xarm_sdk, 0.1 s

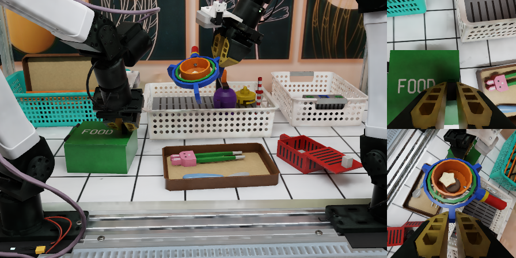R 276 -44 220, -2 47 -88, 85 47 23, 9. L 252 164 85, 50 -6 -87, -10 -99 1, 12. Camera -572 51 403, 93 -4 -37, -4 -100 0
right.set_servo_cartesian([276.1, -44.0, 219.5, 165.4, -24.4, 125.1])
right.set_gripper_position(82)
left.set_servo_cartesian([252.0, 164.2, 84.7, 179.1, -30.0, -5.4])
left.set_gripper_position(112)

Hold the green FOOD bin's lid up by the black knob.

right.set_servo_cartesian([276.0, -43.9, 219.7, 165.4, -24.5, 125.1])
right.set_gripper_position(0)
left.set_servo_cartesian([250.9, 165.1, 99.2, 171.7, -29.6, -2.3])
left.set_gripper_position(58)
